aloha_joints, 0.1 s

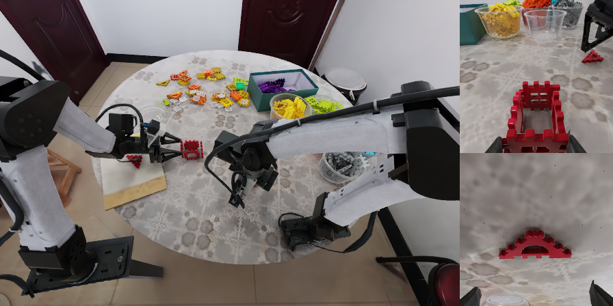R joints 54 88 48 -51 21 -86, 185 -158 49, 28 -21 -94, 63 77 1, 90. L joints -12 120 45 30 74 45, 321 80 50, 0 -98 -19, -100 0 -3, 50. Camera -79 -1 563, 56 -15 -81, -15 -99 8
[-0.202, 2.094, 0.779, 0.530, 1.295, 0.789, 0.55, 0.948, 1.535, 0.834, -0.888, 0.366, -1.497, 0.99]

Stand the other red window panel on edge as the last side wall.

[-0.204, 2.106, 0.777, 0.535, 1.282, 0.782, 0.51, 0.948, 1.535, 0.834, -0.888, 0.366, -1.497, 1.00]
